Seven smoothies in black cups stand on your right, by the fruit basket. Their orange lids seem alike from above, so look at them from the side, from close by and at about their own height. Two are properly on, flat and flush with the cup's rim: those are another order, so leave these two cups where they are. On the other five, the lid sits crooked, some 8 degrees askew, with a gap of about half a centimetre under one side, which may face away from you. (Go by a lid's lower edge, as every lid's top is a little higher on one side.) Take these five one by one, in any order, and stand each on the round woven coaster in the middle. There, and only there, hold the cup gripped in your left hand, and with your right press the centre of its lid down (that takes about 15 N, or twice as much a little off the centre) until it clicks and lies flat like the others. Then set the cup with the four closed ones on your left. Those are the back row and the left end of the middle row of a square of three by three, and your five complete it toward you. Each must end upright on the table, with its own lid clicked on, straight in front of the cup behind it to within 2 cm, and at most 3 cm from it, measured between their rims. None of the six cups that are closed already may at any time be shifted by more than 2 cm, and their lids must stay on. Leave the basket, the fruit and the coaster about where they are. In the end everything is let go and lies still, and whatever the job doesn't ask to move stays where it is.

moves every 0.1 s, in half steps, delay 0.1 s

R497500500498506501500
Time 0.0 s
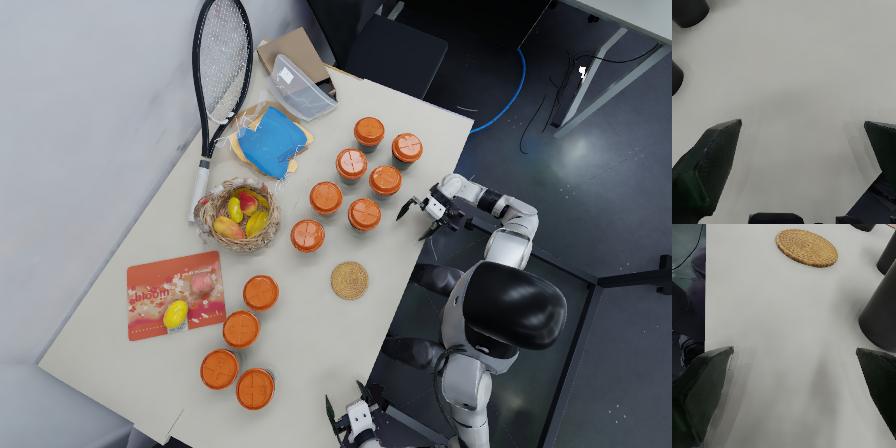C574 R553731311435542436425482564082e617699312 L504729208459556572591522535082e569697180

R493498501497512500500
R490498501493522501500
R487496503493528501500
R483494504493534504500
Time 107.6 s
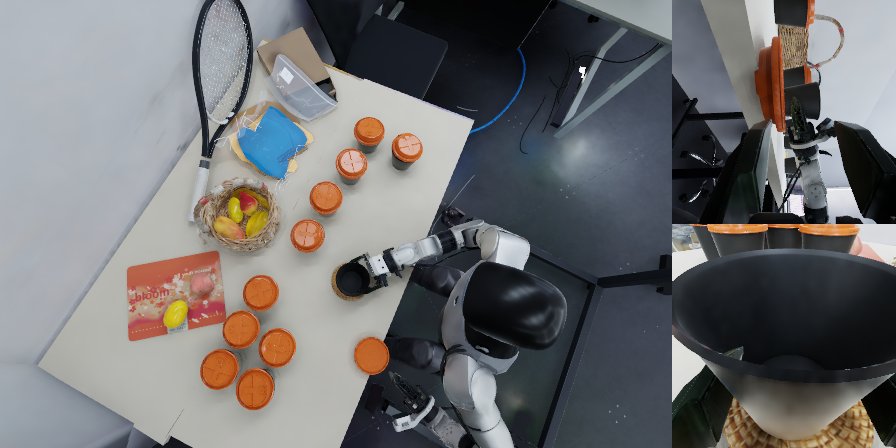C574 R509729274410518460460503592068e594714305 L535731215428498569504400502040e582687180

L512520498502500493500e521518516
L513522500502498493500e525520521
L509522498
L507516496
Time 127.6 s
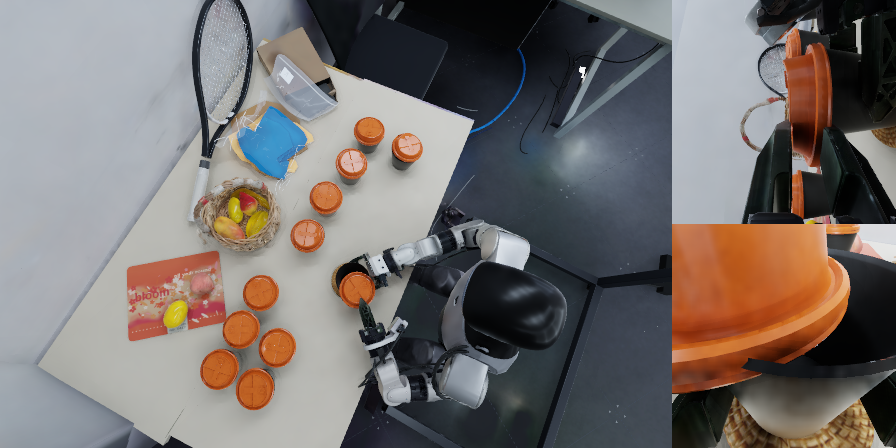C574 R509730274410518460460503592068e594714305 L517713263468500595499600500015e569719211

L500506500
L500506500
L500506500e501498489
L500506500e501498489
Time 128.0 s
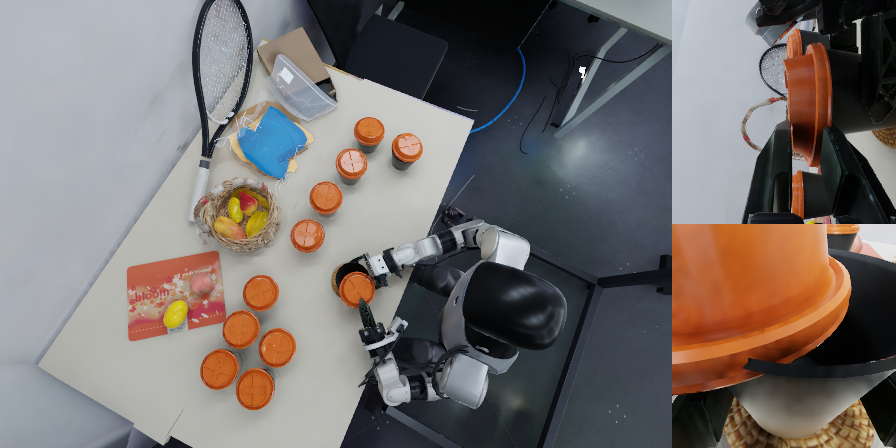C574 R509730274410518460460503592068e594714305 L517714263468499595499600501015e569719211

L502504499
L500504500
L502504499
L502504499
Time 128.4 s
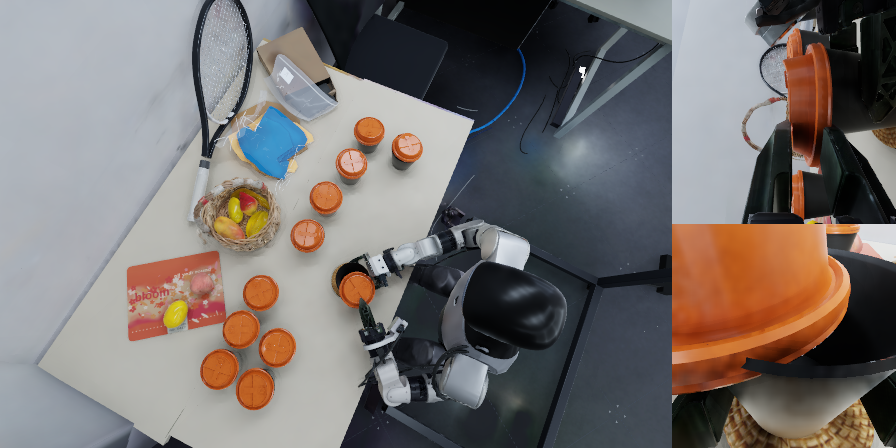C574 R509730274410518460460503592068e594714305 L517714263468499595498600501015e569719210

L502504499
L500500500
L500496500
L500496500
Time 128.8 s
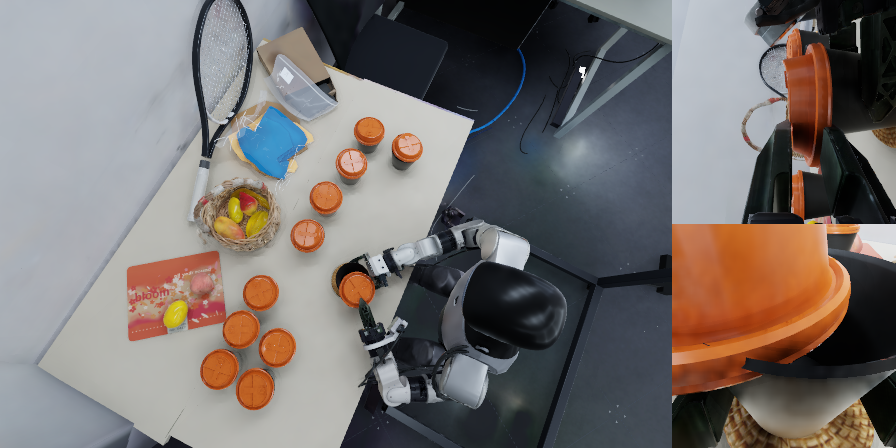C574 R509730274410518460460503592068e594714305 L517714263468499595498600500015e569719210

L500496500
L500496500502500499514
hold
L502496499503500500496
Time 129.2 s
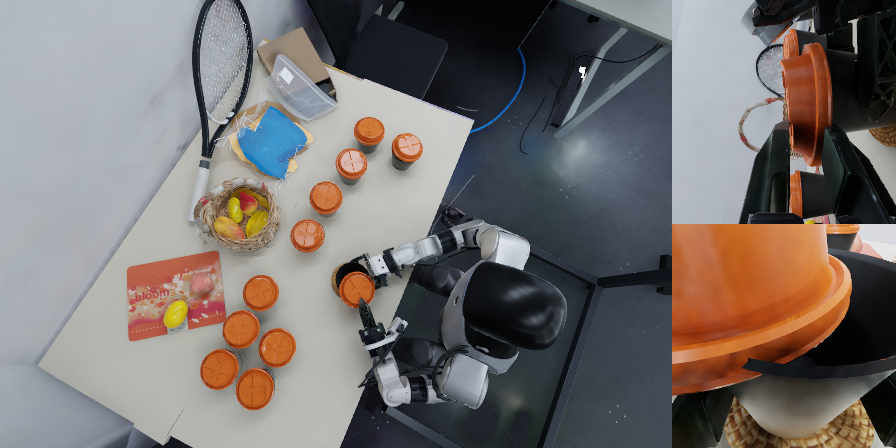C574 R509730274410518460460503592068e594714305 L517714263468502595500600498021e569719209

L500488500507500502489
L500490500506500501494
hold
hold
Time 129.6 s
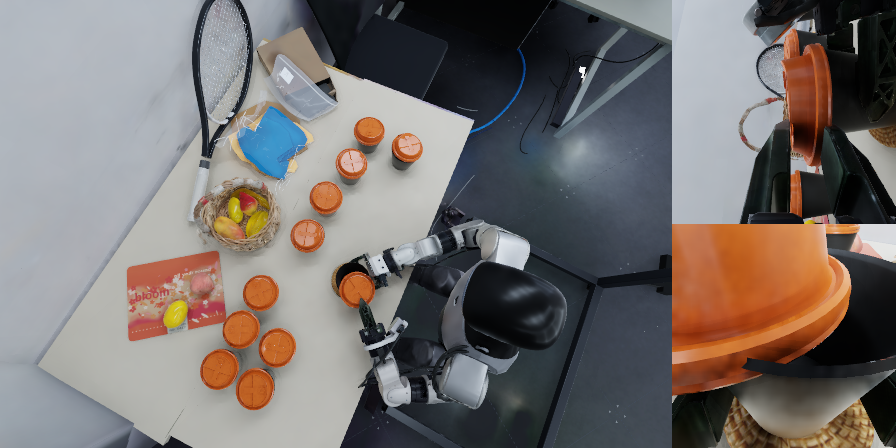C574 R509730274410518460460503592068e594714305 L517714263468500595500600499016e569719209

hold
hold
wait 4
L500500500500500500510
L500500500500500500510
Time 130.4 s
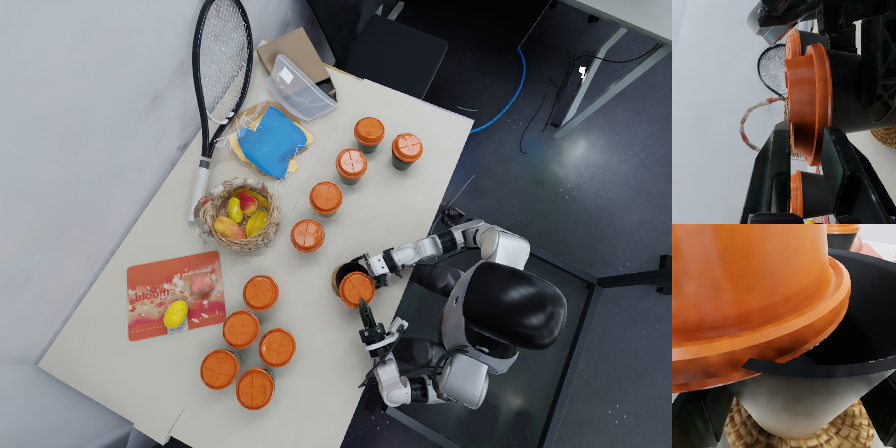C574 R509730274410518460460503592068e594714305 L517713263468500595500600500017e569719209

L500500500500500500506
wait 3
L500500497
L502500493
L506500485
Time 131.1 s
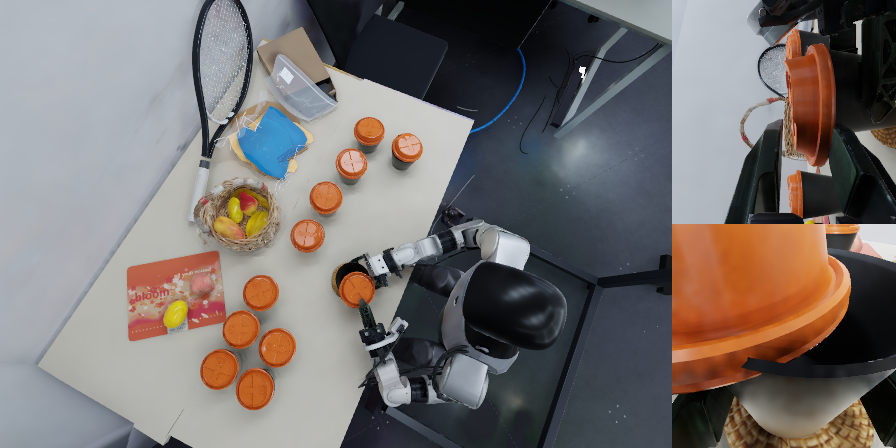C574 R509730274410518460460503592068e594714305 L517713263468500595500600500025e570719209

L509502477
L505500481
L503500482
L503500482
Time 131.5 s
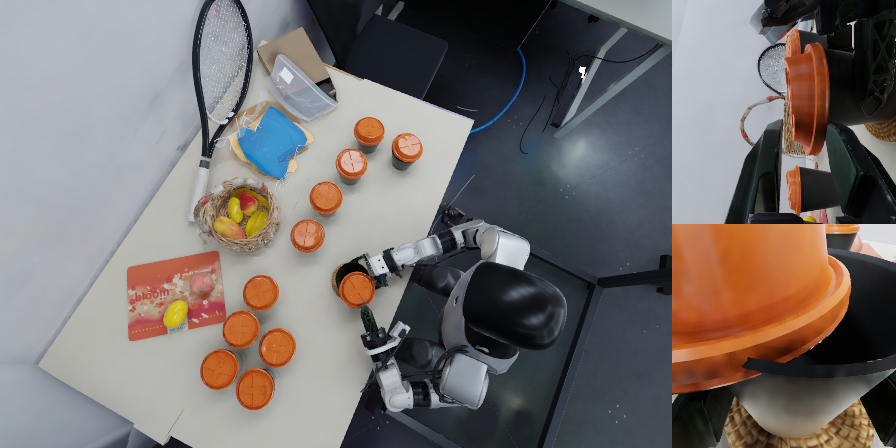C574 R509730274410518460460503592068e594714305 L518713260468500595500600501025e571718207

L506502479e507490474
L506500482e507488474
L504500483
L503500485
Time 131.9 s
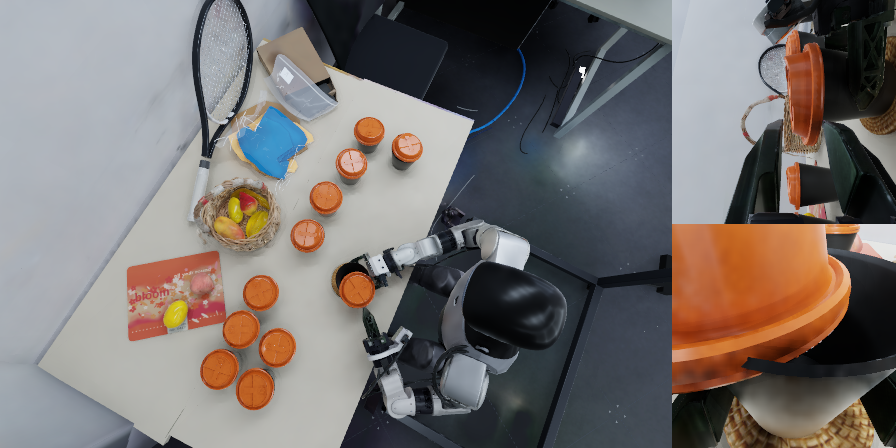C574 R509730274410518460460503592068e594714305 L519713257469499595501600501025e572717204

L503500487
L499500490
L501500494
L501502494
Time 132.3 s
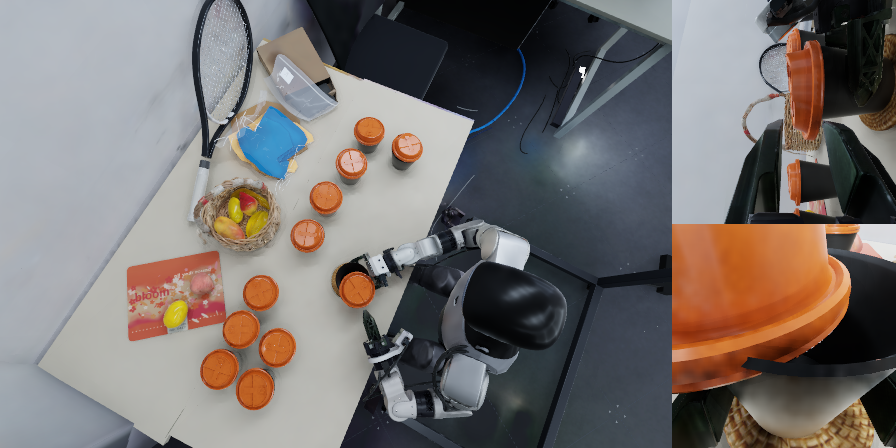C574 R509730274410518460460503592068e594714305 L519713256468499595500600501025e572716203

L499502496
L499502496
L499502496
hold
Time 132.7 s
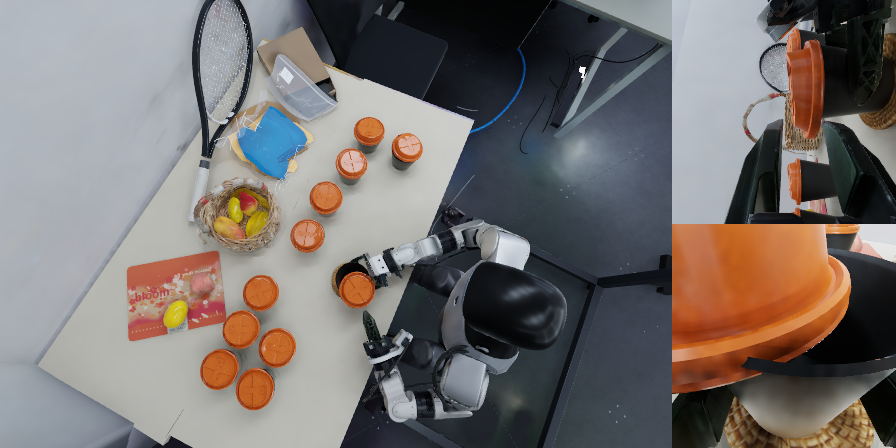C574 R509730274410518460460503592068e594714305 L519713255468499595500600501025e572716202

hold
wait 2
L500504503500500500491
L501510504500500500491
L501514507498500501485
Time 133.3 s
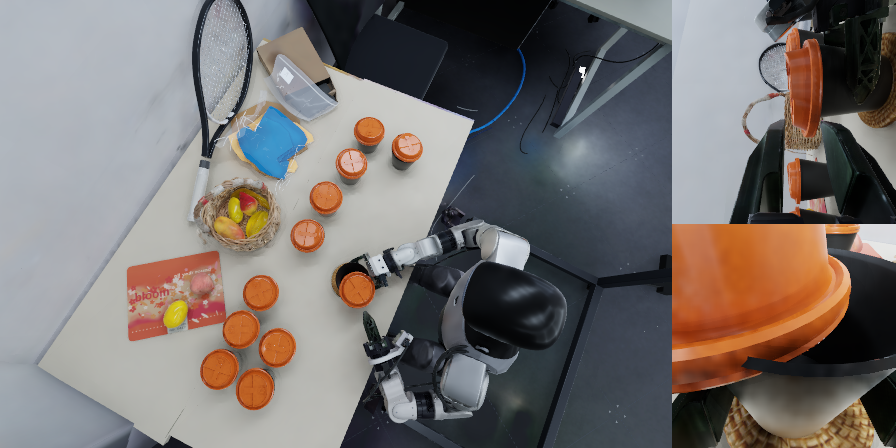C574 R509730274410518460460503592068e594714305 L519713255468499595500600501020e572716202

L501518507498500501489
L499512506498500501495
L500508503e502498496
L498504507e501496492
